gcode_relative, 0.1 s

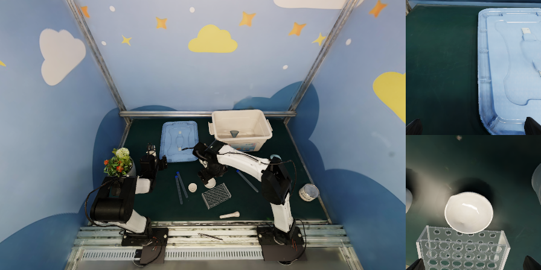R 246 -5 96, 0 -1 -100, 53 -85 1, 87. L 382 313 70, 87 9 -48, 10 -100 -1, 96. Camera -119 50 884, 64 -1 -77, -1 -100 0

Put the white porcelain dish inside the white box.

T1 G91 G1 X0.1 Y-0.1 Z-1.5 A-0.1 B0.1 C-0.1 S88.1
